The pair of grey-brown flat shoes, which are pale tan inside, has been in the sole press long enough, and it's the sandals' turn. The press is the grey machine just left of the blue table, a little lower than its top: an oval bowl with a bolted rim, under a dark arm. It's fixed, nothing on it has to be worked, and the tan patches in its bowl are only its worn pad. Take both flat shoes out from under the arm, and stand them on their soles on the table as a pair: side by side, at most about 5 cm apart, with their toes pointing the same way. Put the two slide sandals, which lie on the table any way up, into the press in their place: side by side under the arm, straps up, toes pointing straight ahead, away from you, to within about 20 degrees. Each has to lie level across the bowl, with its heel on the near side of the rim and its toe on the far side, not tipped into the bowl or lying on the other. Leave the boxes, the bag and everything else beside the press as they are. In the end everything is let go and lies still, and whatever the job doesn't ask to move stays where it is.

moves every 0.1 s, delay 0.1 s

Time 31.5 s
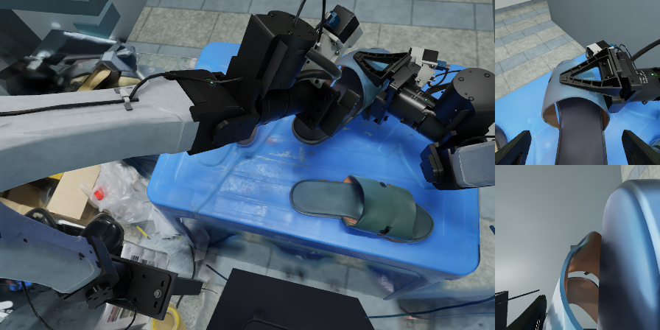C565 R533610344432502574500600497068 L523599328566554553562501422091

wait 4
L501506500
L502512499
L503524498500501500500
L502536497
L497547496498500503500
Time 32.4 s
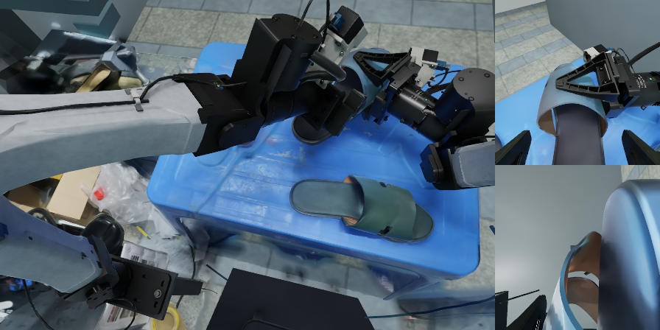C565 R533610344432502574500600497068 L526600329568551553562501421091

L493552494497500504500
L492544495497500504500
L491536496498500503500
L492527496
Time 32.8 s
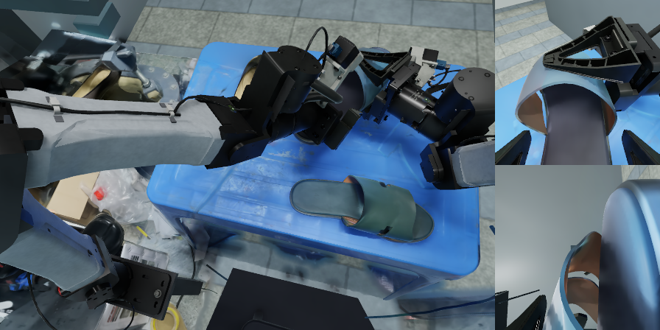C565 R533609344432502574500600498068 L526611329567552553561501421091

L491523496498500502500
L492518496498500503500
L492515496498500502500
L492513496
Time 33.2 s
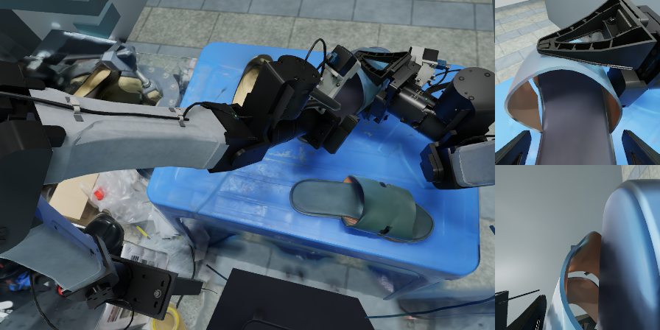C565 R533609344432502574500600498068 L526614329567552553561501421091

L492513496
L492514496
L492514496
L493511498
L496505499
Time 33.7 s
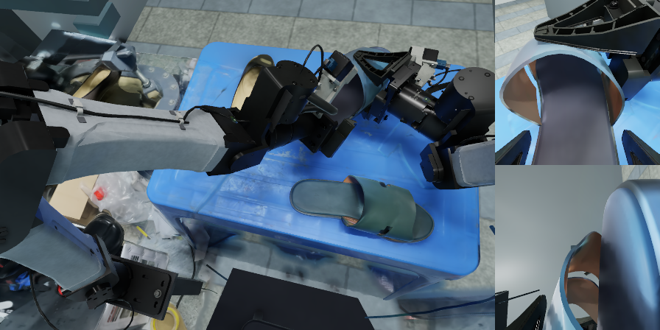C565 R533609344432502574500600498068 L525617328567553552561501421091

L498502499
L499502499
hold
hold
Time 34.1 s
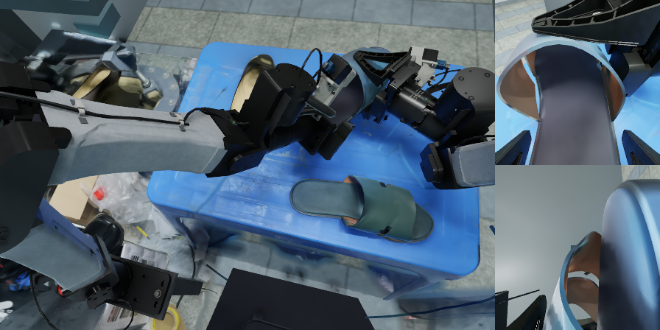C565 R533609344432502574500600498068 L525618327567553552561500421091

hold
hold
L500500500500500500460
L500500500500500500460
L500500500500500501460
